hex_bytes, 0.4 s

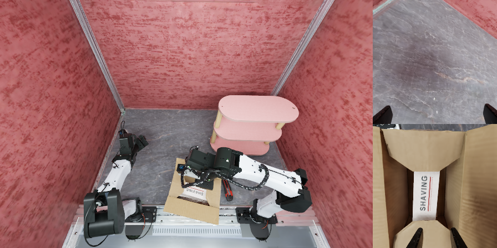R 64 661 229, -23 97 12, 18 -9 98, 30. L -282 770 481, -7 61 79, 83 -40 38, 96. Camera 899, 1 78 63, 100 -1 0

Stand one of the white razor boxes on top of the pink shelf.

7F77F980E8107D4808AFF800800800800800800000
